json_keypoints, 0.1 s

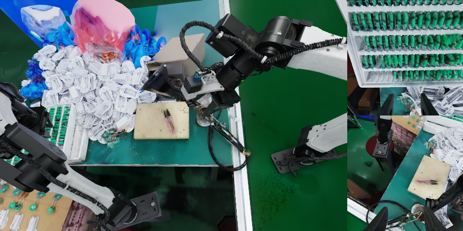R 164 -17 264, -5 69 -72, 99 14 7, 50. L 323 501 146, 3 6 -100, 97 -23 2, 36. Camera -105 58 755, 48 1 -88, -27 -95 -15
{"right": {"points": [169.5, -99.8, 350.2, 129.5, -21.8, 261.1, 198.5, -12.2, 265.9]}, "left": {"points": [319.5, 494.0, 265.4, 350.9, 494.7, 146.2, 296.0, 507.4, 145.1]}}

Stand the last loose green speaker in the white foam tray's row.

{"right": {"points": [169.6, -99.9, 350.1, 129.1, -21.9, 261.1, 198.7, -12.2, 266.0]}, "left": {"points": [310.6, 481.3, 294.9, 343.6, 481.3, 175.2, 281.5, 495.1, 175.0]}}
